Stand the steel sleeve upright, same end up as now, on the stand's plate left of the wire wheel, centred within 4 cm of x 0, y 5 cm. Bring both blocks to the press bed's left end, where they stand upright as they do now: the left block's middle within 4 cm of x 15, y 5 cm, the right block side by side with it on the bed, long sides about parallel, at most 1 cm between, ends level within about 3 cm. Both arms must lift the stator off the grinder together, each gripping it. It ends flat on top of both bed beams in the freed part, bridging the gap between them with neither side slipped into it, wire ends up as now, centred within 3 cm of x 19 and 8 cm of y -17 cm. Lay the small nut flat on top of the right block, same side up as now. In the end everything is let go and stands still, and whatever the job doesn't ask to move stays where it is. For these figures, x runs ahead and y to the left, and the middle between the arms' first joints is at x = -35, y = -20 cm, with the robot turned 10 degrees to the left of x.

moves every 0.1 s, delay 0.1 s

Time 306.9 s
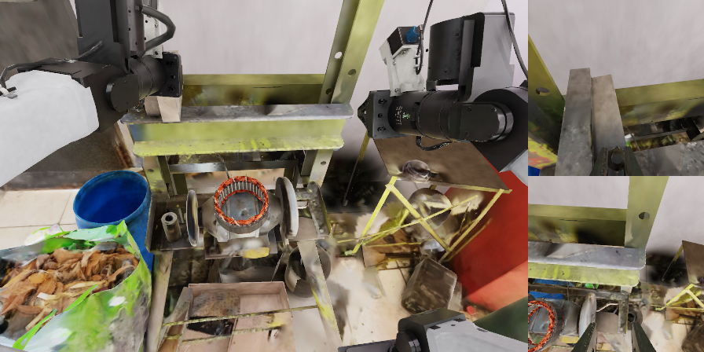C549 R545574356484560578598498522029 L453570376501539592600498500014

L500519497496501500490
L500518497495501500490
L500518497495500500490
L500518497496500500490
L500517496496500500490
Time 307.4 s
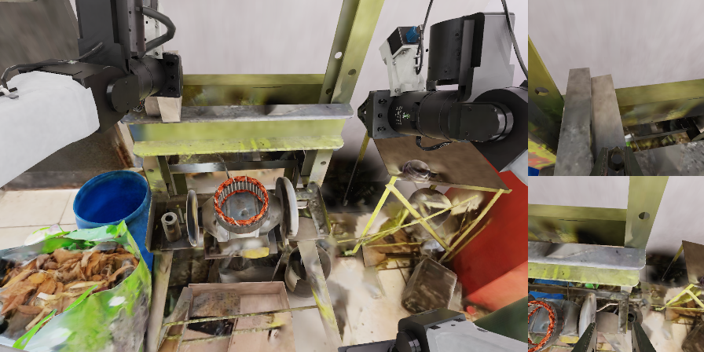C549 R545574356484560578598498522029 L454571376501539592600498500014

L500517496496500501490
L500517496496500501490
L500517496496501501490
L500517496496501500490
L500517496496501500490
L500517496496500500490
L500517496496500500490
L500517496496500500490
L500517496496500501490
L500517496496500501490
L500513497497501500490
L500511497
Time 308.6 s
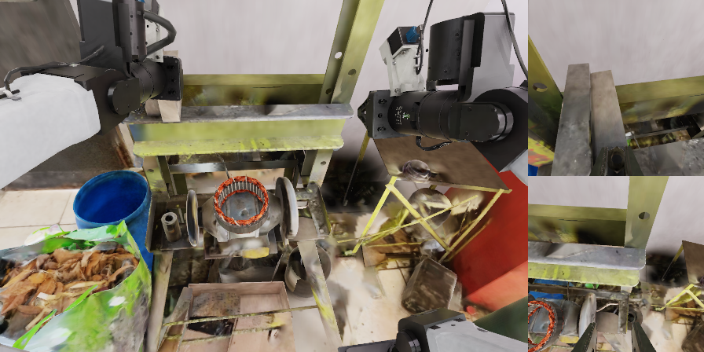C549 R545574356484560578598498522029 L453572376501540592600498500014

L500511497
L500510497
L500510498
L500510498
L500508498
L500507498
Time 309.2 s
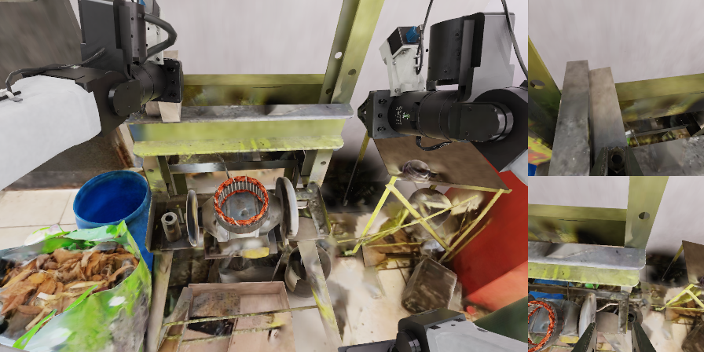C549 R545574356484560578598498522029 L454573376501541591600498499014

L499507498
L499506498
L499505498
L500505499
L500505499
L500507498
L500509498
L499511497
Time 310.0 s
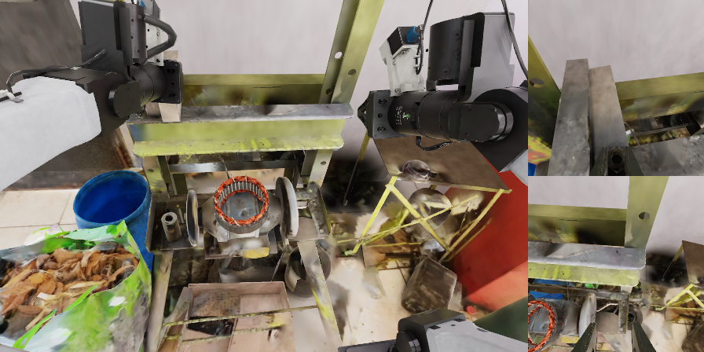C549 R545574356484560578598498522029 L454574376501541591600498499014

L500512497
L499514496
L499516495497500501490
L500500500500500500490
